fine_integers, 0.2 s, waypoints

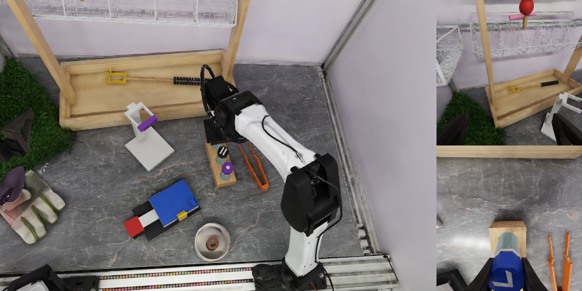R 394 -120 97, 21 3 -98, 16 -99 1, 30. L 326 333 346, 95 -25 -17, -25 -97 -1, 90. Camera 5 -6 865, 42 -13 -90, -6 -99 11
39431,-12015,9714,-31020,-2483,-3347,3023,32613,33328,34590,22728,-2996,19081,8994

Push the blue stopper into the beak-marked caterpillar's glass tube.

39455,-12133,9300,-31019,-2483,-3344,2338,32619,33321,34588,22722,-3007,19088,9029
